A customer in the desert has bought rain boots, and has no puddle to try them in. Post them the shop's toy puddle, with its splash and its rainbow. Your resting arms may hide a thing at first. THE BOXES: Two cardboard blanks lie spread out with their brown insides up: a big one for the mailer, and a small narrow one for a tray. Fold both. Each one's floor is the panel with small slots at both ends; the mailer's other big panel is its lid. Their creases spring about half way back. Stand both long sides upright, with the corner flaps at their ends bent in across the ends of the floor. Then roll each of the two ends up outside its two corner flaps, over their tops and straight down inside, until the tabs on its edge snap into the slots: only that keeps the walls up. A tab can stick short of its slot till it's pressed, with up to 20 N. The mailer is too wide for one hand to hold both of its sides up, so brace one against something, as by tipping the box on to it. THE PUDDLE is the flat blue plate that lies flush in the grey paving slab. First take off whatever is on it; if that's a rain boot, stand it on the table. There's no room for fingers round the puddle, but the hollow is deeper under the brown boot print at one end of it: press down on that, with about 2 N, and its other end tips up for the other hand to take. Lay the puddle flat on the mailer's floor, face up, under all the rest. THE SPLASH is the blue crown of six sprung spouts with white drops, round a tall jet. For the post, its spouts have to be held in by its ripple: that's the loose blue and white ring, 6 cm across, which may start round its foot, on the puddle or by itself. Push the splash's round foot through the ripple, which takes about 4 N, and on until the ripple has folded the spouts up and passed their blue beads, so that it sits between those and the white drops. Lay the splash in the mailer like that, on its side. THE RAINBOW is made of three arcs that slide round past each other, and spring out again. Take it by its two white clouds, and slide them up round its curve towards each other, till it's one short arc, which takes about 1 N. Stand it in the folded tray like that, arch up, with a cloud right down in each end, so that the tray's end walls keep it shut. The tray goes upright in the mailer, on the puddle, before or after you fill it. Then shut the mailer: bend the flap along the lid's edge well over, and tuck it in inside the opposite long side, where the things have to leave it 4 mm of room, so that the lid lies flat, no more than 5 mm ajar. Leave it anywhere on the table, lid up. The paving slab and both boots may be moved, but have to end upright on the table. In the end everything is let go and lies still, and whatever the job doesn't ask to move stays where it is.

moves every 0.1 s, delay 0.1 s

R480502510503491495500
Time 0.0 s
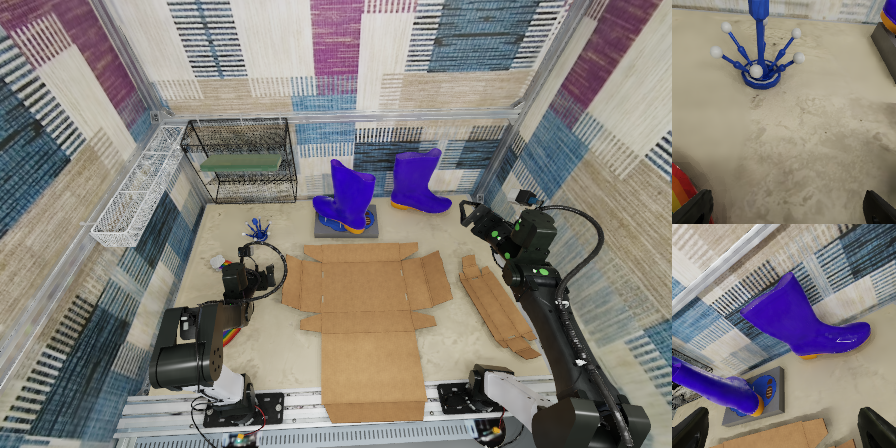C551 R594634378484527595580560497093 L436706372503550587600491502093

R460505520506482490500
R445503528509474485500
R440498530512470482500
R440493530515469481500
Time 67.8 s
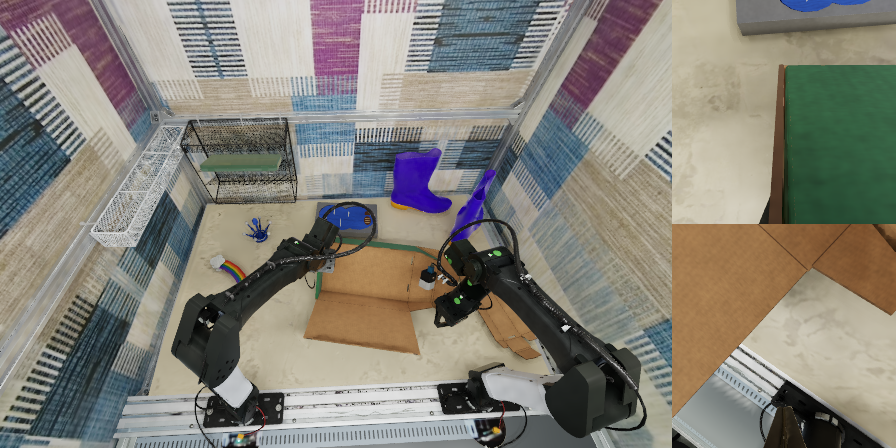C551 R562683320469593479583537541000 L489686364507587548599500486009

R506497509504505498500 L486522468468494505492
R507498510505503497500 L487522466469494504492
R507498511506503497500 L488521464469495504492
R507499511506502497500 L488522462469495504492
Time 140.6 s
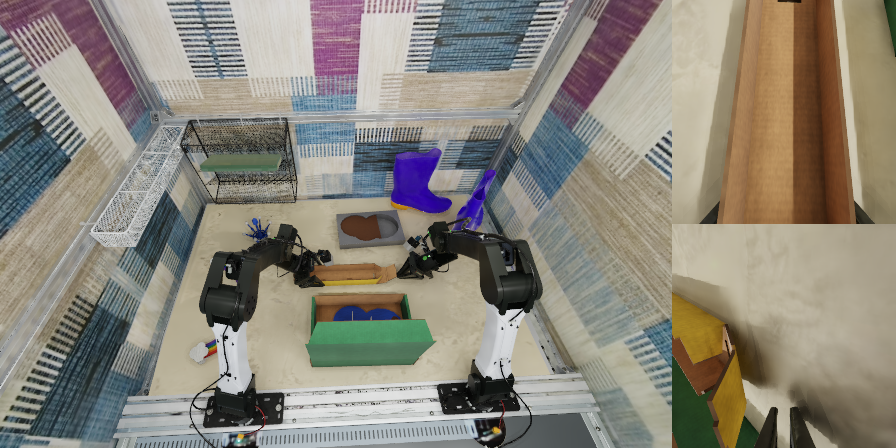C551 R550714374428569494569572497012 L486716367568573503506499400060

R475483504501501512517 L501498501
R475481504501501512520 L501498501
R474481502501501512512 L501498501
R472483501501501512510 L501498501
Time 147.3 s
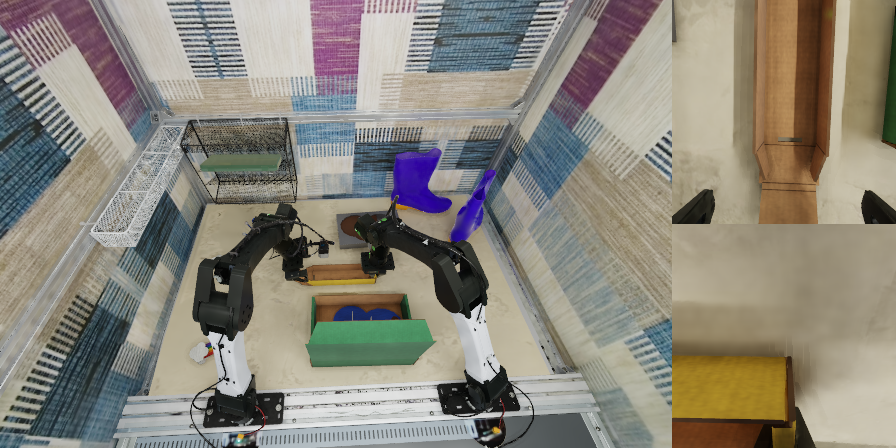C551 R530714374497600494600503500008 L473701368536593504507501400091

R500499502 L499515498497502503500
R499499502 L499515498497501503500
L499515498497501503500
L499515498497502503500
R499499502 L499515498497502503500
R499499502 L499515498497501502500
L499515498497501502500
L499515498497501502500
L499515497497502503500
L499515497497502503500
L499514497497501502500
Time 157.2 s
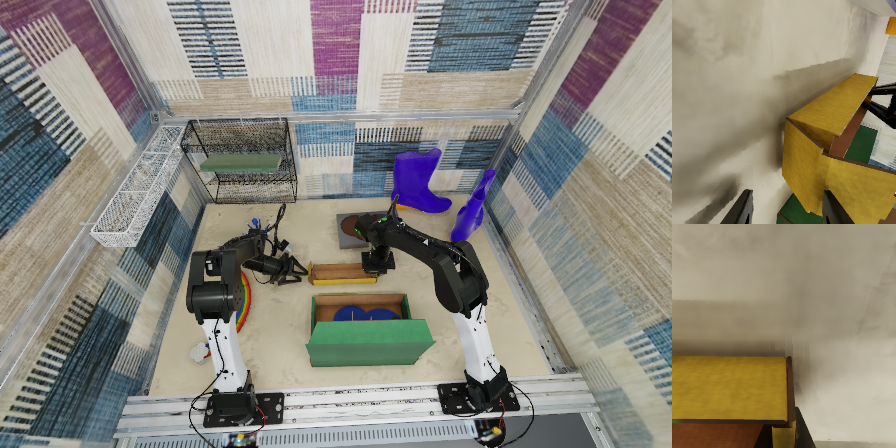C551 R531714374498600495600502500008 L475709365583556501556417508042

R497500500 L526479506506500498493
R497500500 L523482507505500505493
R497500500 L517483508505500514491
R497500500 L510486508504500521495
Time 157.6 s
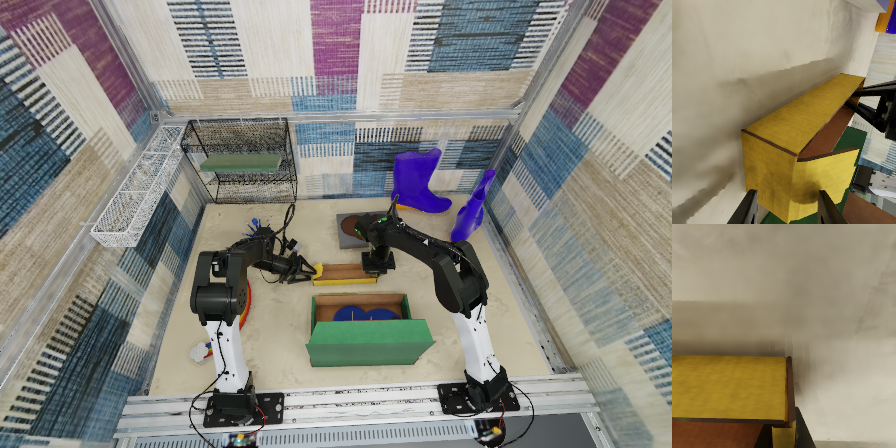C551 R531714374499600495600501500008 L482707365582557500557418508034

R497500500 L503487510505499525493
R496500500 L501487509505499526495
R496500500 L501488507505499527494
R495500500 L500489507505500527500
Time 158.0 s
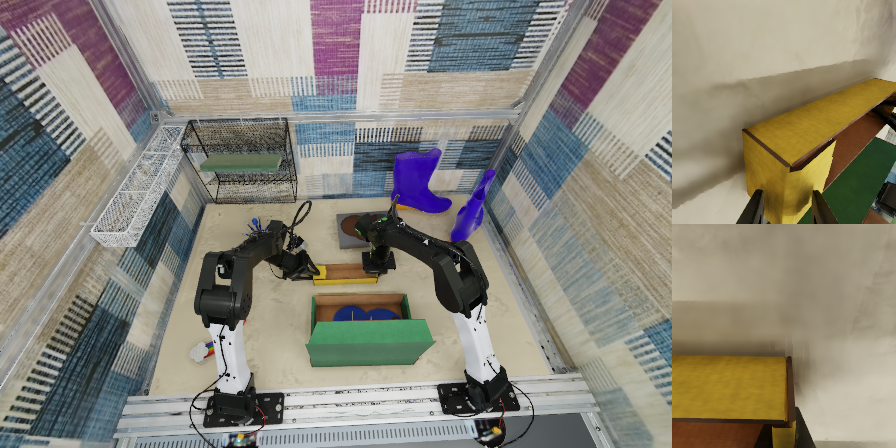C551 R532714374499600495600500499008 L483708365567574498574433508028

R495500500 L499493506505500527495
R495500499 L499497505504500526500
R495500499 L498496505504499519500
R495500500 L498497505503499519500
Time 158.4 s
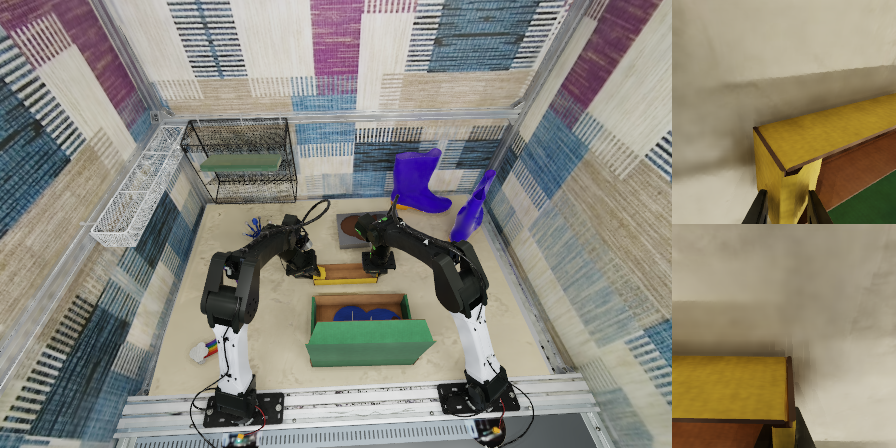C551 R532714374500600495600500499008 L484710365544590498590456506024

R495500500 L497499505502499521500
R495500500 L496500505502499525495
R495500499 L495502505502499527495
R495500499 L494503504502499528493
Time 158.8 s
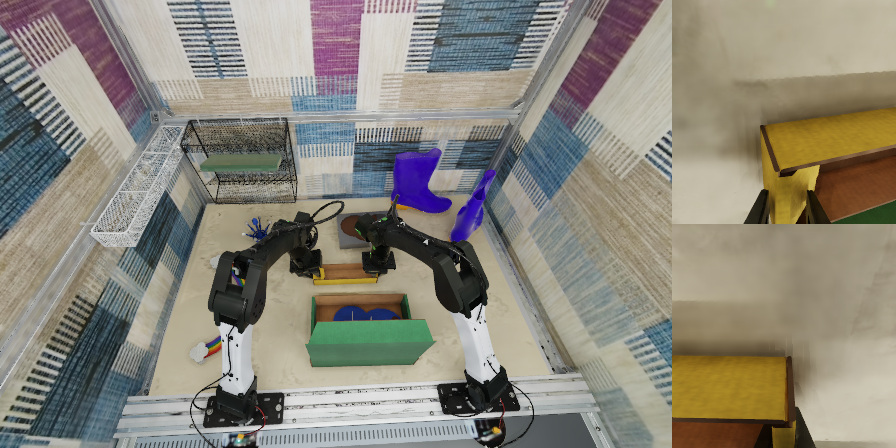C551 R532714374499600495600501499008 L484710365524597497597476505020

R496500499 L493504504502499528495
R496500500 L494503504502499521500
R496500499 L495502504502498513500
R496500499500499502515 L496500504502498507484
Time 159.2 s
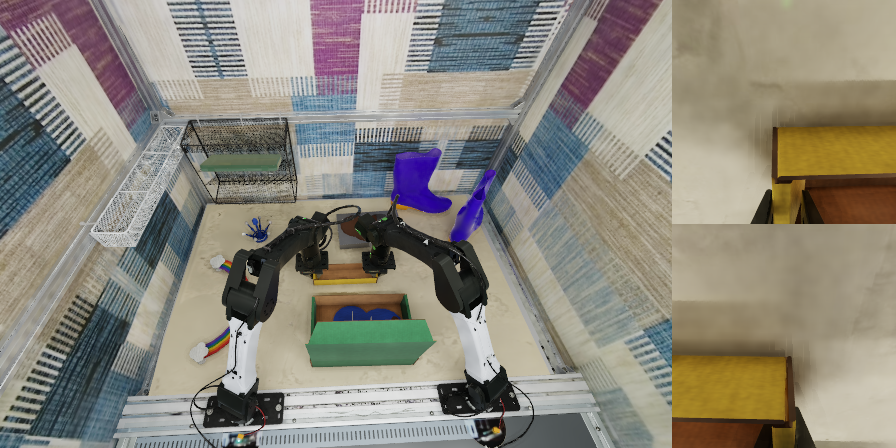C551 R531714374499600495600501499008 L483712366504600496600496504016

R496500500500499502515 L497498505502498504484
R496500499500499502512 L500498505502499502492
L501498506503499501492
L501498505503499501492
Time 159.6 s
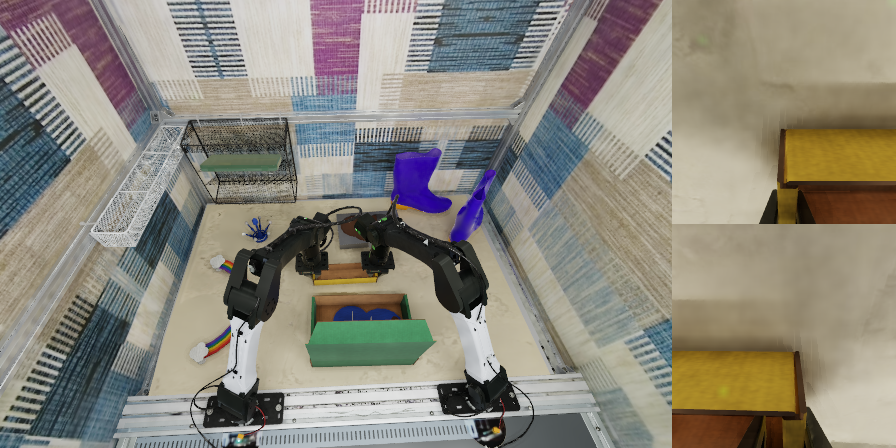C551 R530714374497600495600503500021 L483712365502600496600499505008

L501498505503500501492
L498499505
L495500504
R502500499 L496500504
L496500503
L497500503
L497500503
L497500503
L497500503
L497500503
L497500503
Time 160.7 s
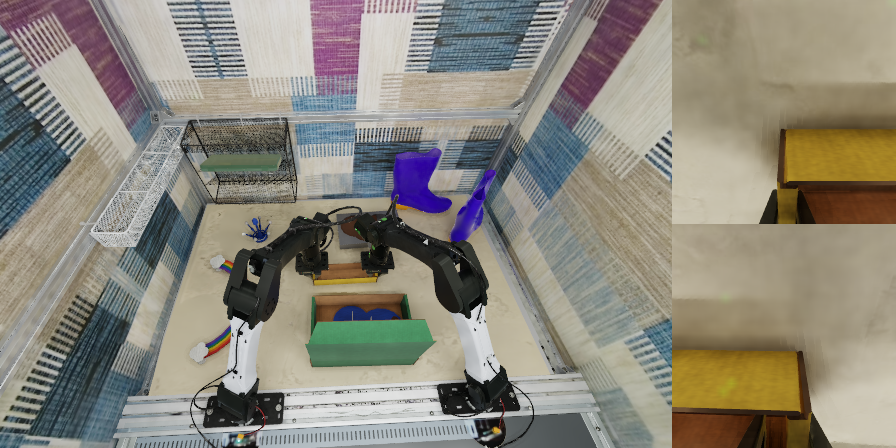C551 R530714374497600495600503500021 L483712365502600496600499505008

L497500503
L497500503
L497500502
L498500502
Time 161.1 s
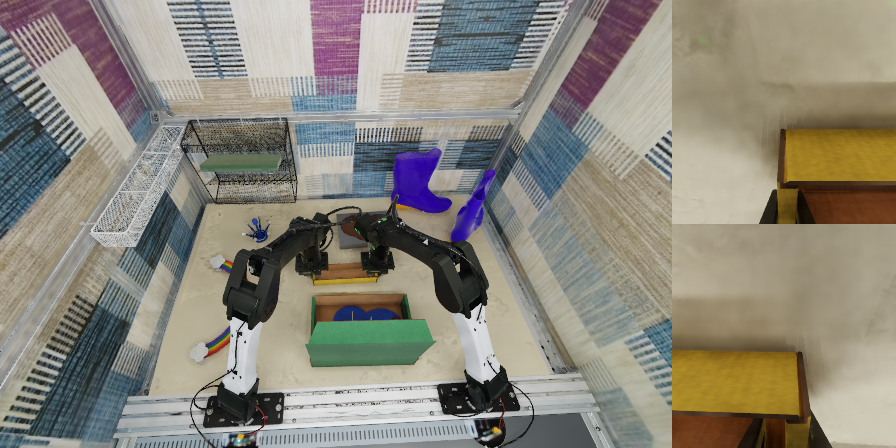C551 R530714374497600495600503500021 L483712365502600497600498505008

L498500502
L497500502
L498500502
L498500502
L498500502
L497500502
L497500503
L498500502
R502473503 L498500502
R505446507 L498500502
R520437513 L498500502
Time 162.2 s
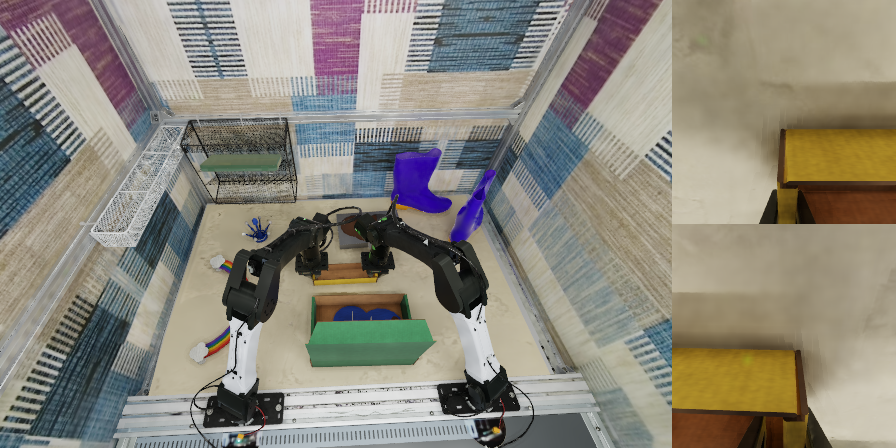C551 R530709374498600494600503501021 L483712365502600497600498505008

R535441515 L498500502
R554459508501499499500 L498500502
R561469504502497498500 L498500502
R560468497514490500500 L498500502
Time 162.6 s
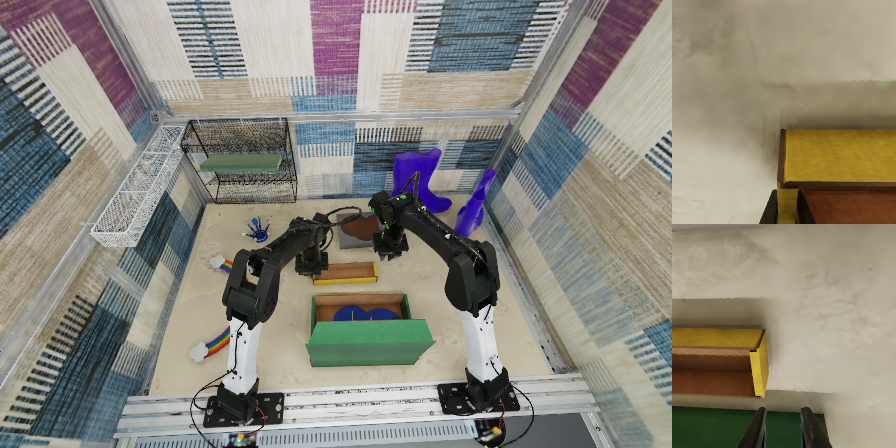C551 R543693379496600498600504499021 L482712365502600497600498505008

R559465494525484502500 L498500502
R557461495535480504500 L498500502
R553455507542478506500 L498500502
R550461513545477505500 L499474504
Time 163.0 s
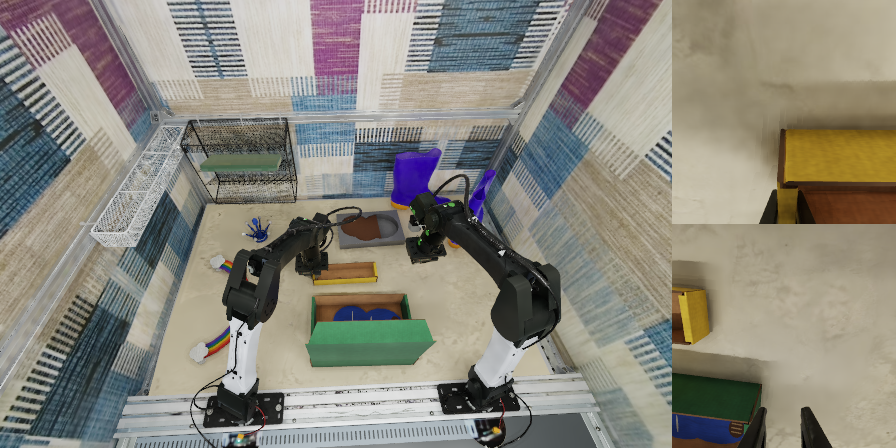C551 R562683370493599514599506511021 L482712365502600497600498505008

R548468513544476505500 L500448507
R526480516532481503500 L502431505
R506484521522485502500 L502428496498499498492
R490489524514488501500 L502444471492500499492
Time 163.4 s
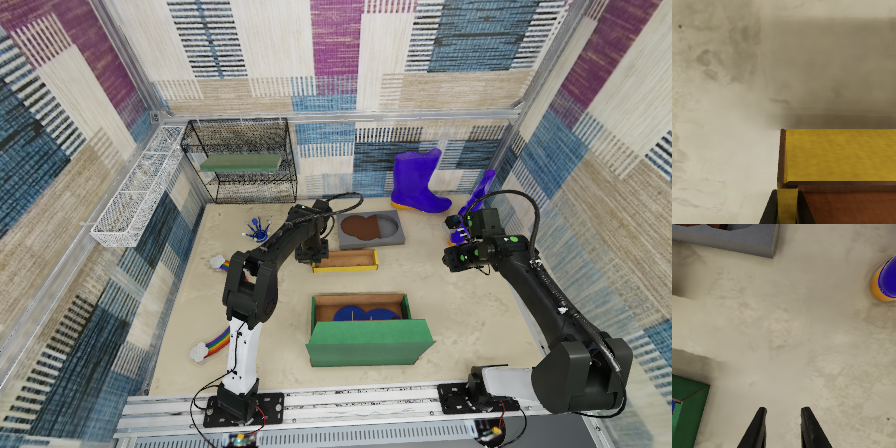C551 R579673367484587547596503528021 L483696373500600507600500505008

R491495519508493501500 L505454453489500500492
R494498514505496502500 L512469438490500499492
R494499513504497502500 L521475429494500497492
R495499512503498502500 L525481424496500495492
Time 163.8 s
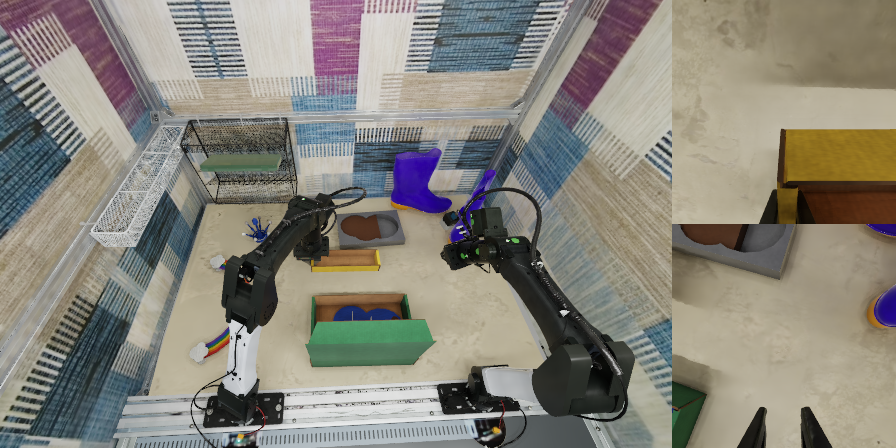C551 R578671368482585549594501533021 L483690363496600500600504504008

R495500512503498502500 L526485430497499494492
R496500512503498502500 L527488436498497494492
R496500512503498502500 L528490437498496494492
R496500512503499502500 L525499445498496494492
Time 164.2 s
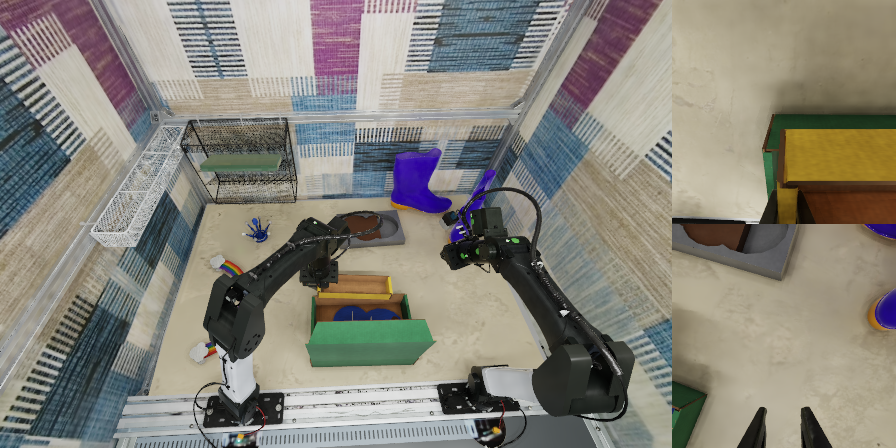C551 R577671368481585549594501534021 L491689339494600498600506499008

R496500512503499502500 L521508453497496493492
R496500511503499502500 L514522471497495494492
R496500511502499502500 L512531484497495493492
R496500511502499502500 L512531493498495493492
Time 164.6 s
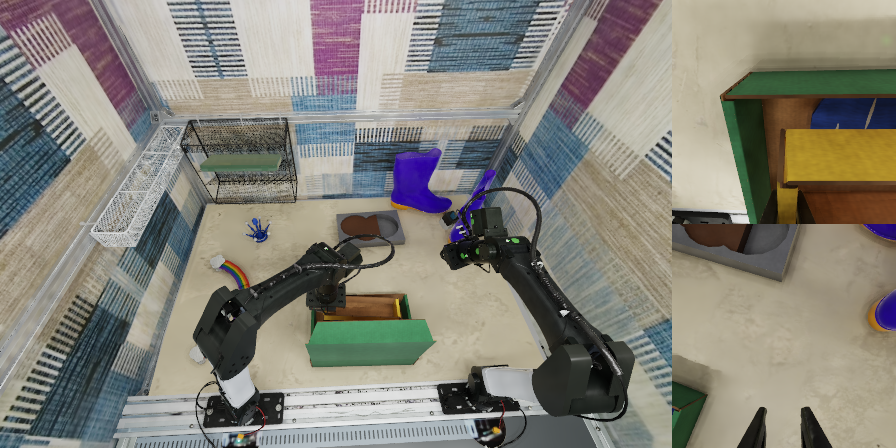C551 R577671369481585550594501534021 L493697328493600497600507500008

R496500511502499502500 L513529496499497492492
R496500511502499502500 L514524497498498493492
R496500511502499502500 L513522496497498494492
R497499510503499501500 L511519494496498494492
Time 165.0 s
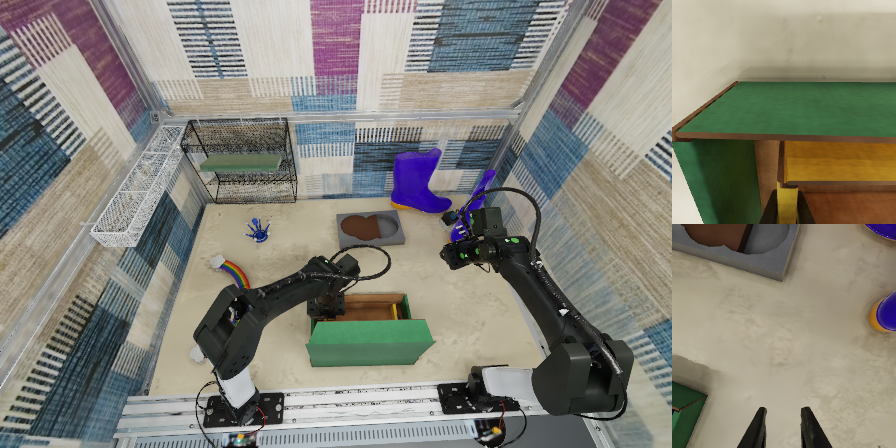C551 R577672369480585549594502534021 L493706328495600499600505501008

R498497508503500501500 L507517491496498495492
R499496506 L506509491496498495492
R499497504 L506504491495499496492
R499497503 L505503490494499497492
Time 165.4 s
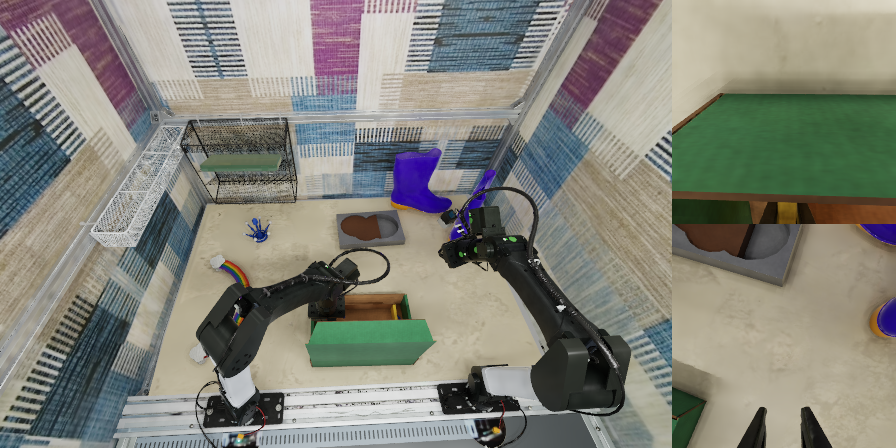C551 R577672371480584550594502535021 L494710329497600501600503502008

R499498503 L505503490494499497492
R499498503 L505503490494499497492
R499498503 L505503490494499497492
R499498502 L505503490494499497492
R499498502 L505503490494499497492
R499498502 L506503490494499497492
R499498502 L506503490494499497492
R499498502 L505503490494499497492
R499498502 L505503490494499497492
R499498502 L505503490494499497492
R499498502 L505503490494499497492
R499498502 L505503490494499497492
R499498501 L505503490495499497492
R500498501 L505503491495499497492
R500498501 L504503491495499498492
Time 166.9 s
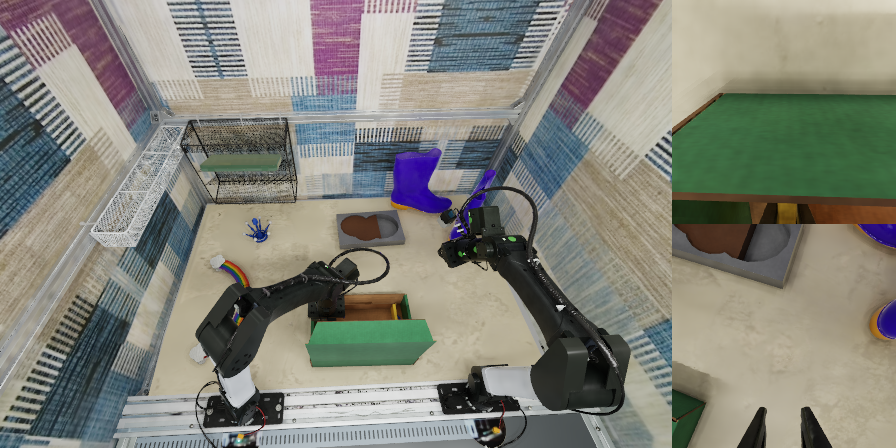C551 R576672371479584551594502535021 L494710329497600500600503502008

R500498501 L505503491495499498492
R500498501 L505503491495500498492
R500498501 L504503491495500498492
R500498501 L505503491495500498492
R500498501 L505503491495500498492
R500498501 L505503491495500498492
R500498501 L504503491495500498492
R500498501 L504503491495500498492
L505503491495500498492
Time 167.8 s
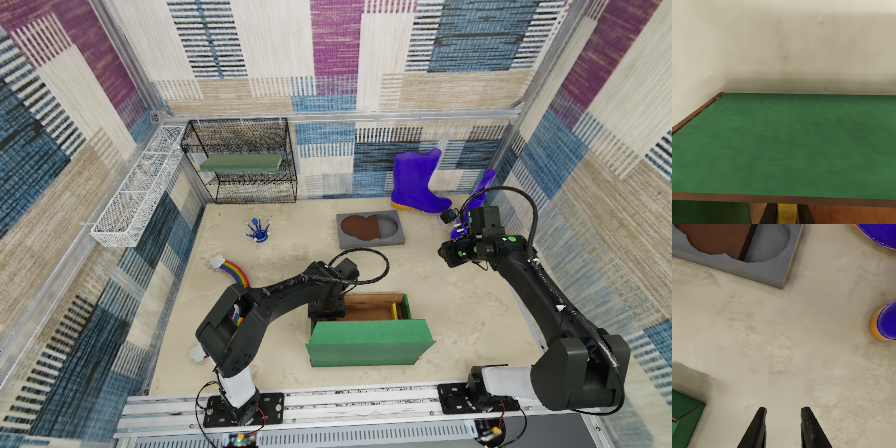C551 R576672371479584551594502535021 L494710329497600500600503503008

L505503491495500498492
L505503491495500498492
L505503491495500498492
L504503491495500498492
L505503491496500498492
L504503491496500498492
L504503491496500498492
L504503492496500498492
L504503492496500498492
L504503492496500498492
L504503491496500498492
L504503491496500498492
L504503492496500498492
L504503492496500498492
L504503492496500498492
L504503491496500498492
L504503492496500498492
L504503491496500498492
L504503491496500498492
L504503491496500498492
L504503492496500498492
L504503492496500498492
L504503492496500498492
L504503491496500498492
L504503492496500498492
L504503491496500498492
L504503491496500498492
L504503492496500498492
L504503492496500498492
L504503492496500498492
L504503491496500498492
L504503491496500498492
L504503492496500498492
L504503492496500498492
L504503491496500498492
L504503492496500498492
L504503492496500498492
L504503492496500498492
L504503492496500498492
L504503491496500498492
L504503492496500498492
L504503492496500498492
L504503491496500498492
L499497504498500499505
L494492516500500500500
L495492515500500500514
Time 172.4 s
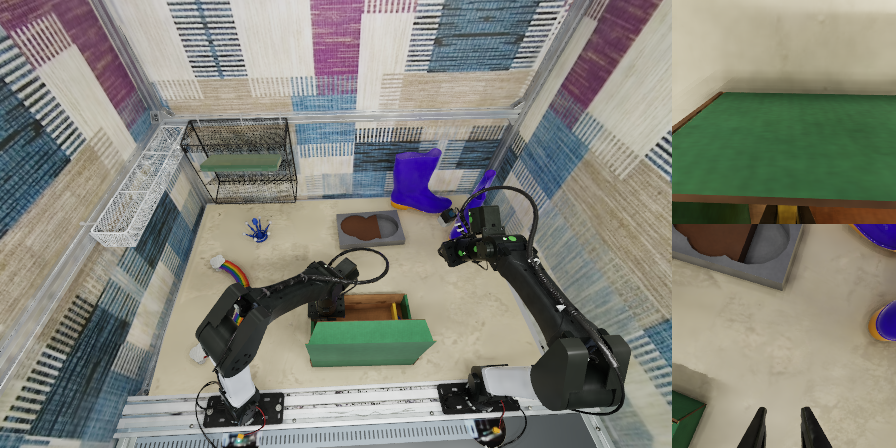C551 R576671371479583551594502535021 L494710329498600499600502504009

L497491513501501501514
L499491508502502501510
L501490506502502500500
L501489506
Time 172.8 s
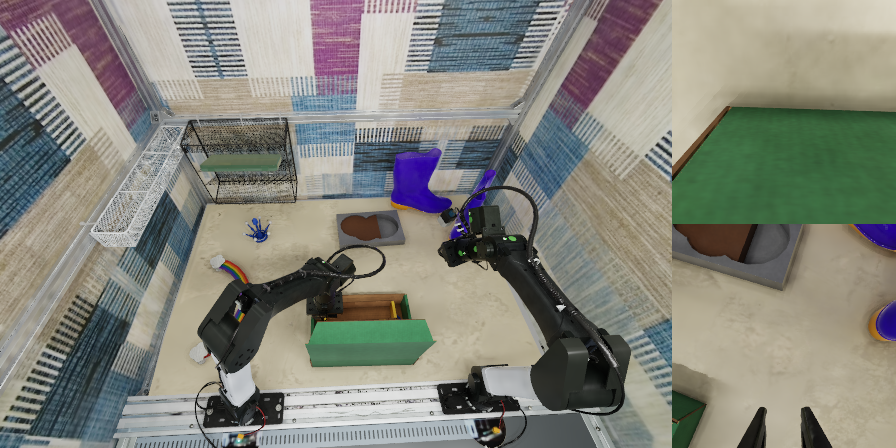C551 R576671371479583551594502535021 L493711331499600498600501505021

L501489506
L501489506
L501489506
L501467506
L500445504
L491434504502500501500
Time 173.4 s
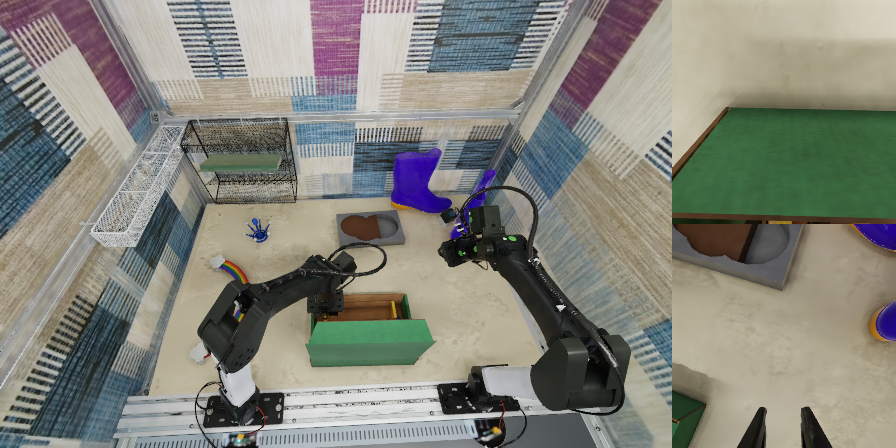C551 R576671371479583551594502535021 L494707333500600499600500504021

L479433501501498502500
L455450505502493505512
L438467511502489506512
L429481518503486507515
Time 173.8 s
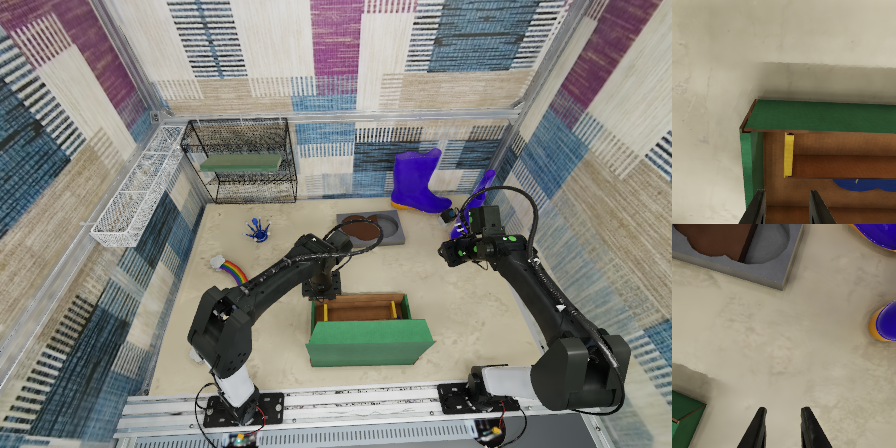C551 R576671371479583551594502535021 L489690337501600503600499509029

L430486522505486507509
L434489524506487507514
L436489526506488506509
L436493529507488506514
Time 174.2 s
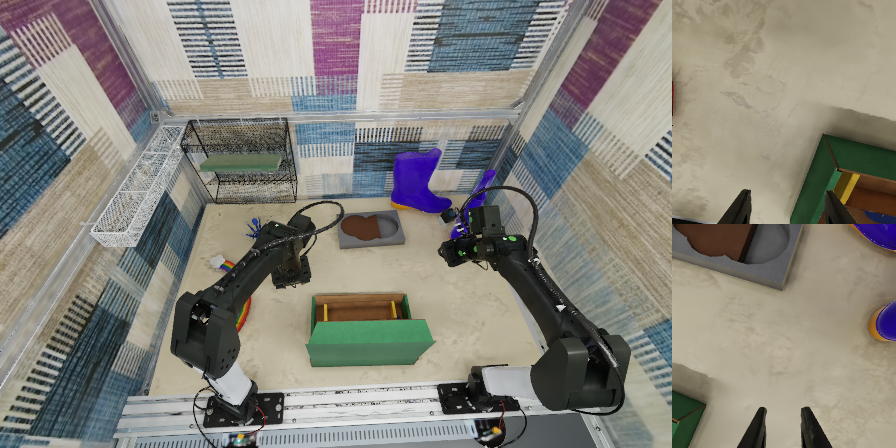C551 R576671371479583551594502535021 L465687348493600506595505530049

L437495533509487505509
L439496536510488505514
L440497538510488505509
L440499539510488505514
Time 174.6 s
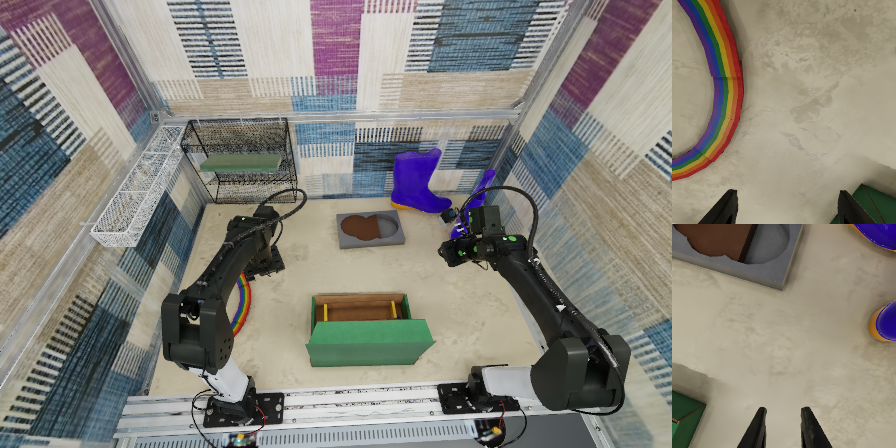C551 R576671371479583551594502535021 L444687356487599510588506547066

L439501539510487506510
L438502539510487506512
L438503540510487506507
L438504541510487506506
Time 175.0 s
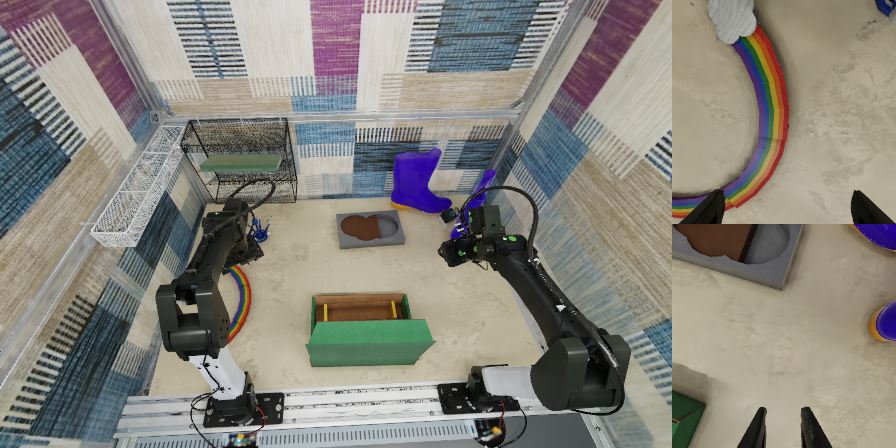C551 R576671371479583551594502535021 L426689365482597513580507560079

L438506540510487506500
L439509539510486506500
L440511538510486506500
L456516528508490505500
